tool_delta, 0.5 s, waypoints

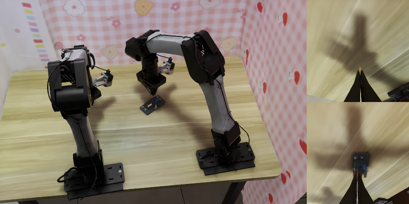R -2 925 788, 8 99 -8, 68 -11 -73, 3. L -243 923 729, 0 100 -1, 68 -1 -74, 3. Camera 980, 0 78 62, 100 0 0

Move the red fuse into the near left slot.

R503499506494500502497 L501500499500499500497
